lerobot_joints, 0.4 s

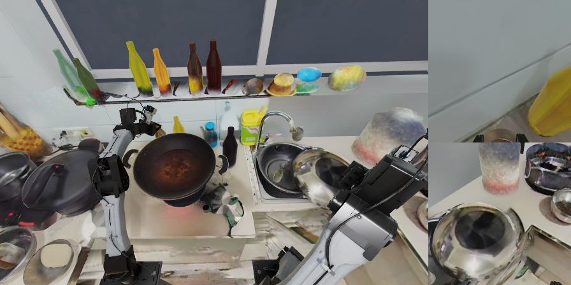R joints -50 48 84 -61 1 0, 144 -453 398, 57 -70 -43, -77 -64 1, 69. L joints 8 138 127 -26 32 21, 646 275 172, 74 -44 -51, -50 -86 2, 25. Camera -104 -49 812, 69 1 -72, -1 -100 -3
{"right_j1.pos": -50.0, "right_j2.pos": 48.1, "right_j3.pos": 84.0, "right_j4.pos": -61.4, "right_j5.pos": 0.6, "right_j6.pos": 0.0, "right_grip.pos": 75, "left_j1.pos": 7.6, "left_j2.pos": 138.1, "left_j3.pos": 126.9, "left_j4.pos": -26.5, "left_j5.pos": 31.9, "left_j6.pos": 21.0, "left_grip.pos": 27}

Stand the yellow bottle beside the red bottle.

{"right_j1.pos": -50.0, "right_j2.pos": 48.1, "right_j3.pos": 84.0, "right_j4.pos": -61.4, "right_j5.pos": 0.6, "right_j6.pos": 0.0, "right_grip.pos": 75, "left_j1.pos": 7.0, "left_j2.pos": 134.2, "left_j3.pos": 134.1, "left_j4.pos": -35.0, "left_j5.pos": 30.2, "left_j6.pos": 19.6, "left_grip.pos": 12}
